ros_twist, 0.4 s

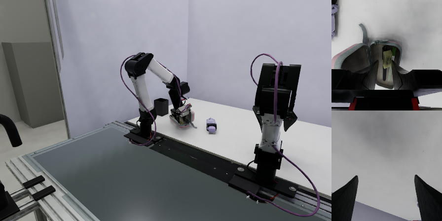R 214 -263 134, 40 21 -89, -66 74 -13, 93. L 232 237 35, 12 -35 -93, -86 43 -27, 32. Camera -708 -440 511, 72 61 -34, 65 -76 0

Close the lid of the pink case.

right_twist: {linear: {x: 0.000, y: 0.000, z: 0.000}, angular: {x: 0.00, y: 0.00, z: 0.00}}
right_gripper: {position: 0.093}
left_twist: {linear: {x: -0.010, y: 0.018, z: 0.148}, angular: {x: 0.10, y: 0.10, z: 0.00}}
left_gripper: {position: 0.031}
